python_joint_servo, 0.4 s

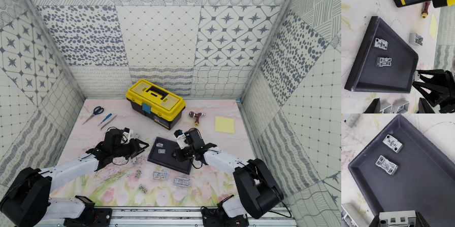R joints 27 84 42 -14 -21 5, 280 -90 75, 30 56 -77, 54 -77 -35, 36. L joints -28 77 36 2 25 -58, 288 73 125, 41 -72 -56, 10 -57 81, 44. Camera -109 -63 886, 63 0 -77, 0 -100 0
right.servo_j([0.470, 1.468, 0.733, -0.238, -0.359, 0.084])
right.gripper.move(0.036)
left.servo_j([-0.481, 1.337, 0.628, 0.041, 0.439, -1.006])
left.gripper.move(0.044)

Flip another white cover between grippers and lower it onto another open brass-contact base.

right.servo_j([0.413, 1.476, 0.642, 0.159, -0.657, -0.098])
right.gripper.move(0.028)
left.servo_j([-0.443, 1.576, 0.501, 0.795, 0.694, -1.296])
